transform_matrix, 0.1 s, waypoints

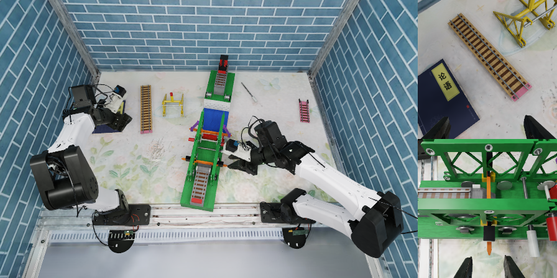R 155 -91 147, 12 72 -69, 98 -18 -1, 32. L 361 334 149, 61 -24 -75, -51 -85 -14, 76. Camera -171 13 890, 49 -3 -87, -1 -100 2
right matrix: 0.132 0.984 0.119 0.155 0.674 -0.177 0.717 -0.091 0.727 -0.015 -0.687 0.147; gripper: 0.032
left matrix: 0.602 -0.510 0.614 0.361 -0.472 -0.848 -0.242 0.334 0.644 -0.143 -0.751 0.149; gripper: 0.076

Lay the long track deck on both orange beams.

right matrix: 0.133 0.984 0.119 0.155 0.674 -0.178 0.717 -0.092 0.726 -0.015 -0.687 0.147; gripper: 0.033
left matrix: 0.615 -0.159 0.773 0.377 -0.196 -0.980 -0.046 0.332 0.764 -0.123 -0.633 0.130
